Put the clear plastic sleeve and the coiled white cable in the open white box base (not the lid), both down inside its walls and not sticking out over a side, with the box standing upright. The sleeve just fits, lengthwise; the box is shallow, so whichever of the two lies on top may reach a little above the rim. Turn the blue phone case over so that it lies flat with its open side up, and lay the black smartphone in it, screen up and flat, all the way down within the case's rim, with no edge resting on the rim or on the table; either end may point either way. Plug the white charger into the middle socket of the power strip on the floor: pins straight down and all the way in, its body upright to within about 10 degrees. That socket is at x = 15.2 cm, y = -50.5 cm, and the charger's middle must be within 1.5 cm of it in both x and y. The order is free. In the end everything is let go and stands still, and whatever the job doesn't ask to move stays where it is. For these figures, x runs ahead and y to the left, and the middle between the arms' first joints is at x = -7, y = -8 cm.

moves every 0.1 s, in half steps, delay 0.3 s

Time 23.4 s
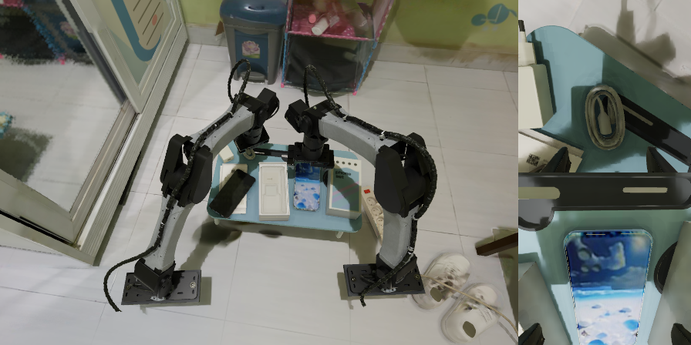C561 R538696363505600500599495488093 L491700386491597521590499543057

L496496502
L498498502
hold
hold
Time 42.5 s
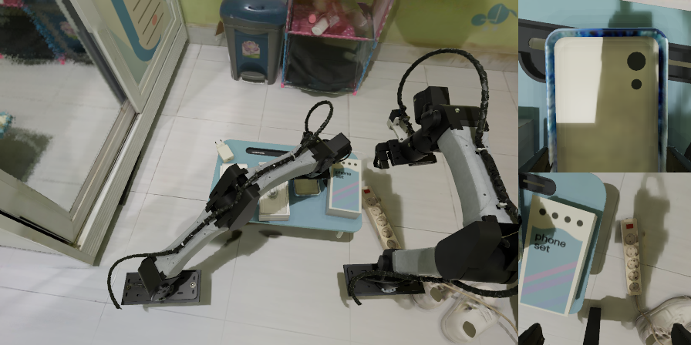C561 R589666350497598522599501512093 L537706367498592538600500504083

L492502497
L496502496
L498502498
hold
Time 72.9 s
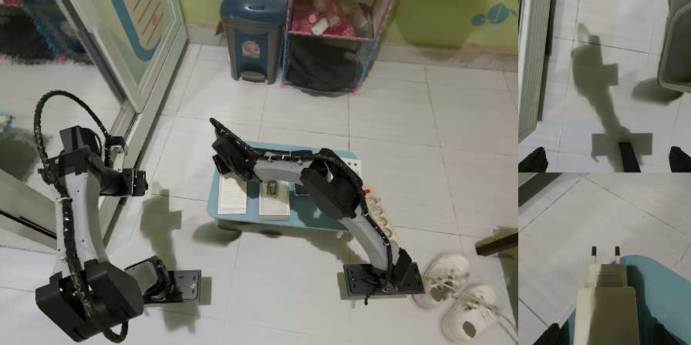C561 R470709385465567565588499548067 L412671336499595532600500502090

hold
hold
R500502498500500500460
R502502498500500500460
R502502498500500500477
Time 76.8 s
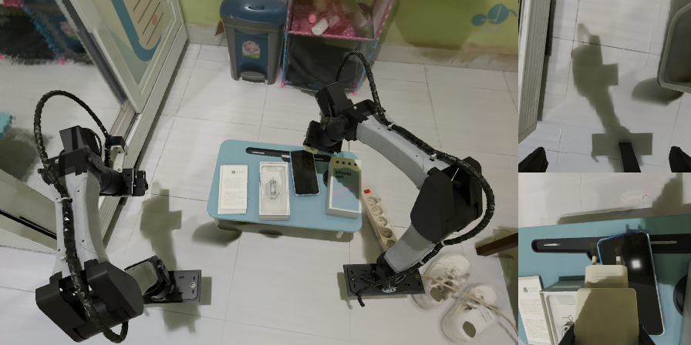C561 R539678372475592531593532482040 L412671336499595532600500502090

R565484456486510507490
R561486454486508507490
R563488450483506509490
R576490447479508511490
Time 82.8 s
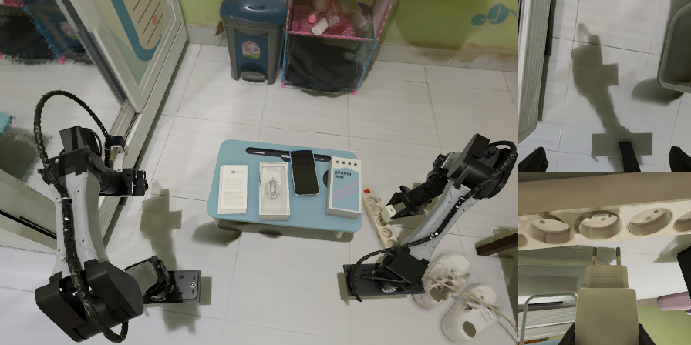C561 R611736340437574476524489403040 L412671336499595532600500502090

R504510504
R507518508
R509526511502500498490
R511528513
R511520513506500496490
R511522515506500494490
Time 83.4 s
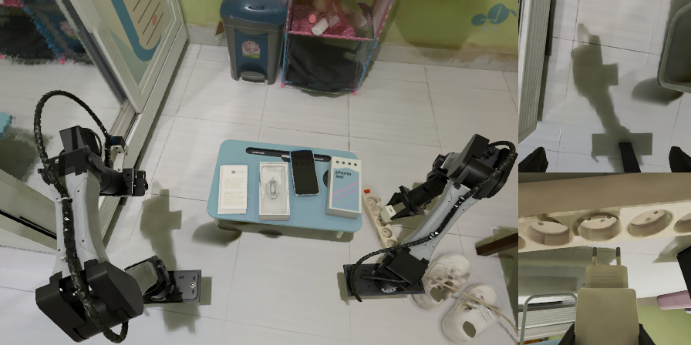C561 R611737340436573475524488404040 L412671336499595532600500502090

R509522513506500494490
R509524511506500496490
R508526506506500496490
R506526506506500496490
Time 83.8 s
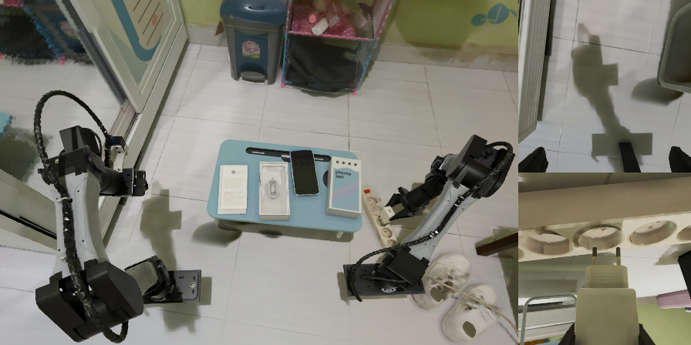C561 R611739340436573475524488404040 L412671336499595532600500502090

R506526504506500496490
R504520504506500496490
R504516502
R506512504
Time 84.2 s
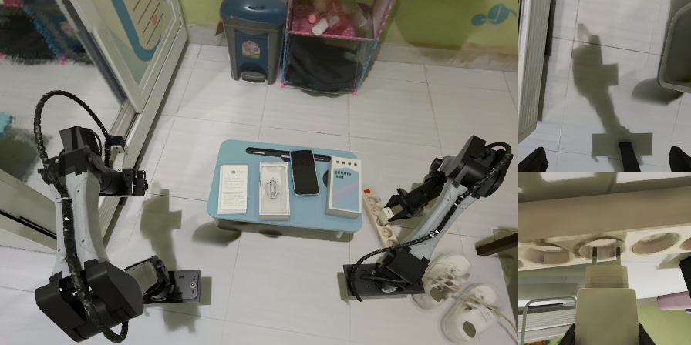C561 R611741340437573476524489404040 L412671336499595532600500502090

R506510506
R506510506
R506510506
R504508504
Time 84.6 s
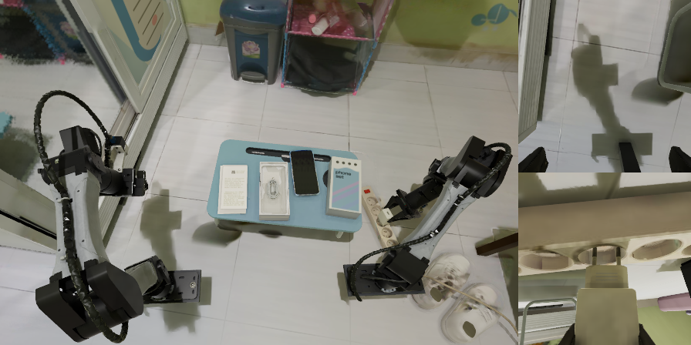C561 R611742340437574476524489403040 L412671336499595532600500502090

R502506502
hold
hold
R500506500
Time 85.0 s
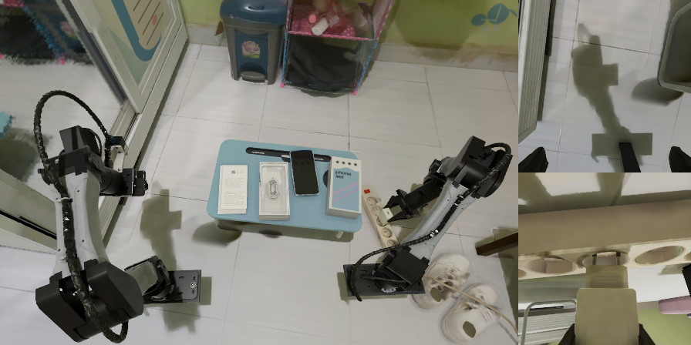C561 R612743340437575477523490403040 L412671336499595532600500502090

R500512500
R502516502
R506518504
R508512506
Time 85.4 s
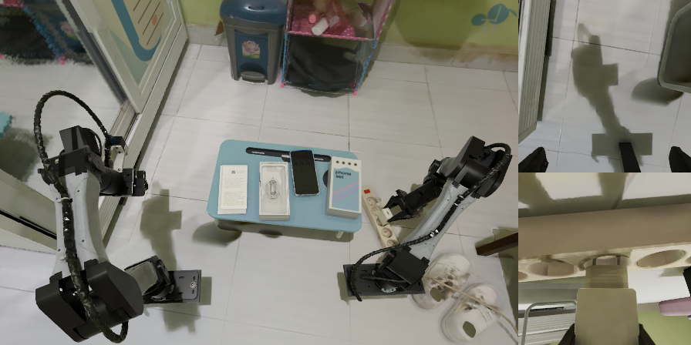C561 R612744340438575477523490403040 L412671336499595532600500502090

R510510507506500498490
R508510504512498501490
R506508502510498501490
R502512498512498503490
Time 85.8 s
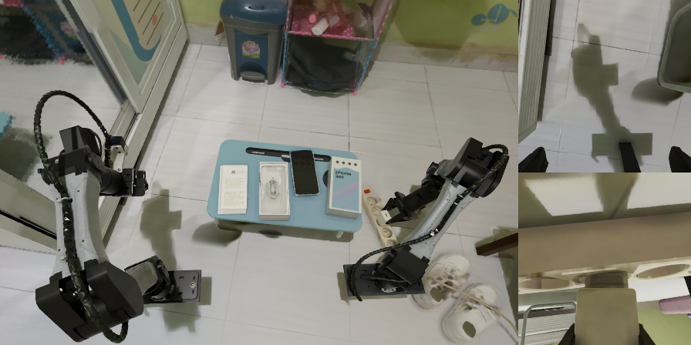C561 R611747340437574477523490403040 L412671336499595532600500502090

R500514496514498503490
R500512498512498503490
R504508500510498501490
R504508504506496498490
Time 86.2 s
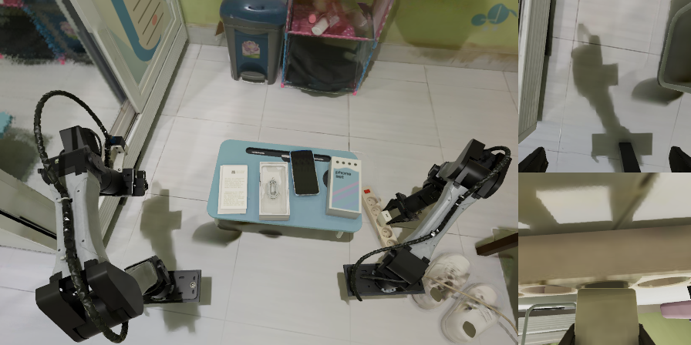C561 R612748340436574481522495403040 L412671336499595532600500502090

R504508504504496496490
R504508504504496496490
R504508504504496496490
R504508504
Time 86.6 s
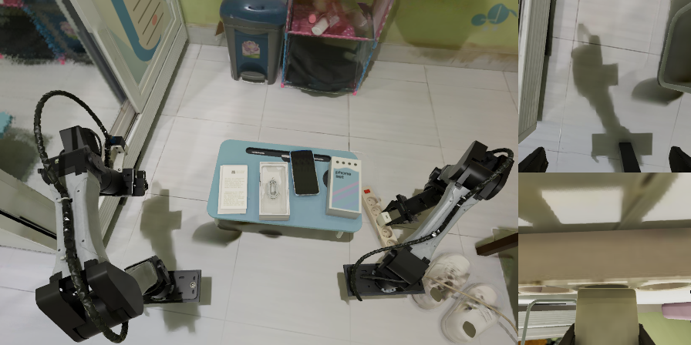C561 R612749339435574483522497402040 L412671336499595532600500502090

R504508504
R504506504
R504506504
R506506504
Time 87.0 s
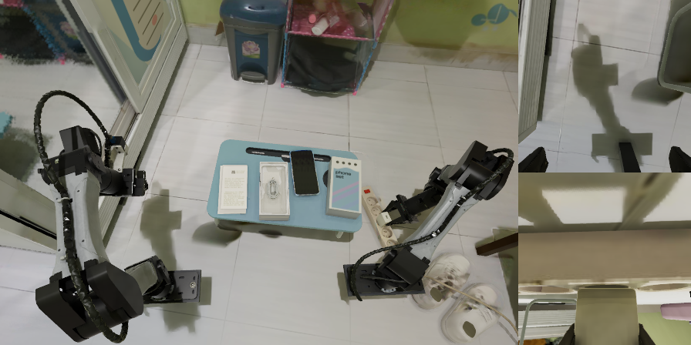C561 R612749339435574483523498403040 L412671336499595532600500502090

R506506502
R506506502
R506506502
R504506504502500496523
R504506504502500498523
R504502502500500498517
R496490494494500504500
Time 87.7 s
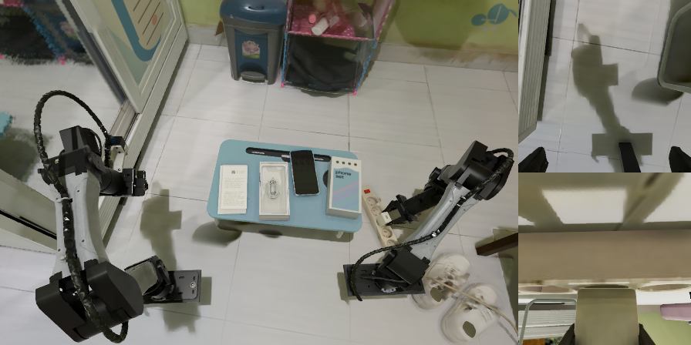C561 R612749339435574484523499403042 L412671336499595532600500502090

R493486492494500506500
R493486492494500506500
R514458497494500506500
R538432504494500504500
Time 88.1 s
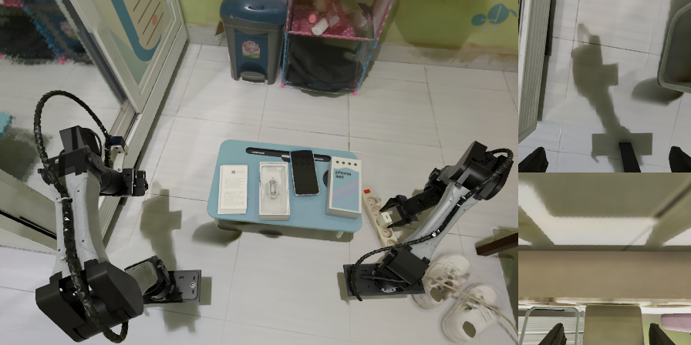C561 R613751341438577486523501403061 L412671336499595532600500502090

R559412512
R569398510
R548416503
R522438497
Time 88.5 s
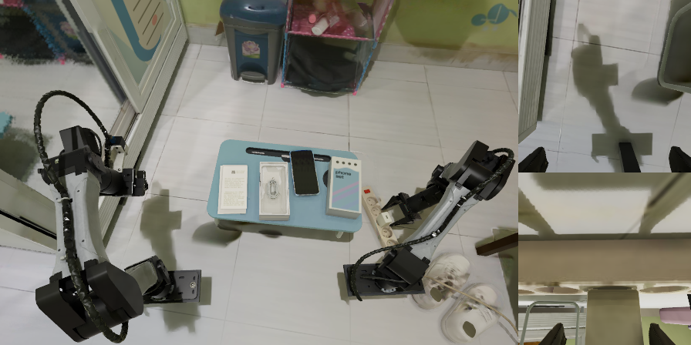C561 R617746342436575484523499403061 L412671336499595532600500502090

R501460492
R498472494
R504476500
R506480502
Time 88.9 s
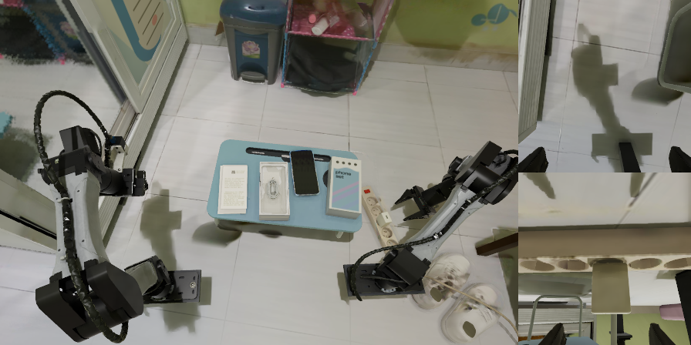C561 R623739343436575484523498403061 L412671336499595532600500502090

R506486502
R504494502
hold
hold
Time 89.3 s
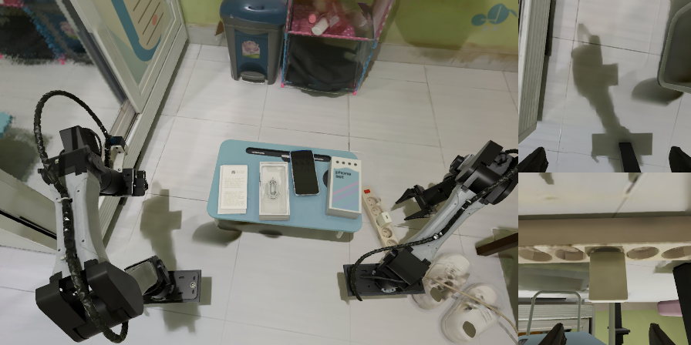C561 R623736343436575483524499403061 L412671336499595532600500502090

hold
hold
hold
hold
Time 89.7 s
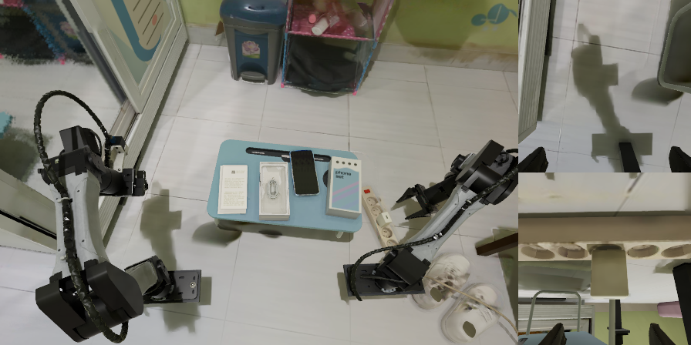C561 R623736343436575483524499403061 L412671336499595532600500502090

hold
hold
hold
hold
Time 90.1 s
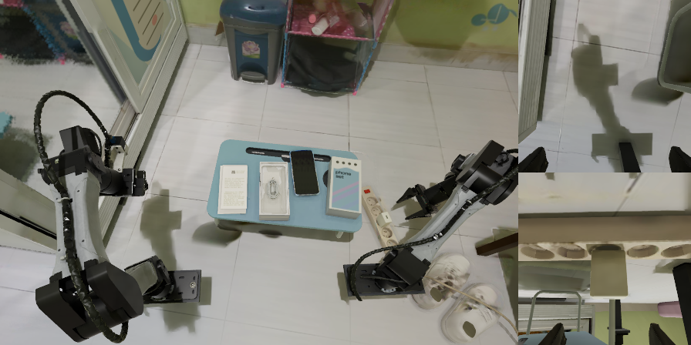C561 R623736343436575483524499403061 L412671336499595532600500502090

hold
hold
hold
hold
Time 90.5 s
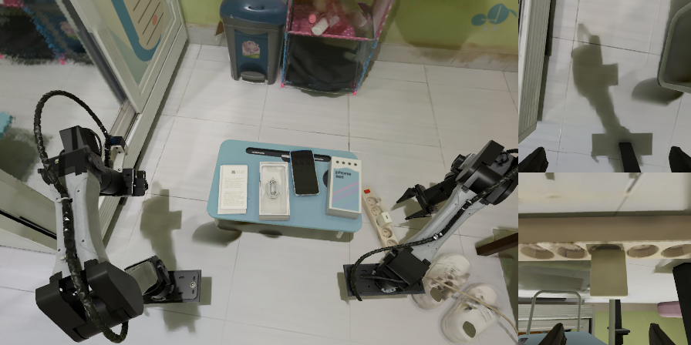C561 R623736343436575483524499403061 L412671336499595532600500502090

hold
hold
hold
hold
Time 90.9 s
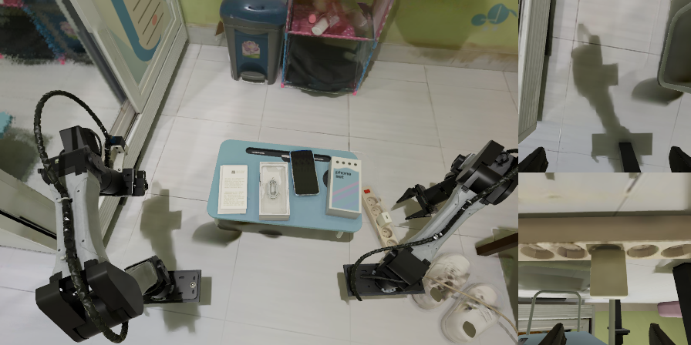C561 R623736343436575483524499403061 L412671336499595532600500502090

done
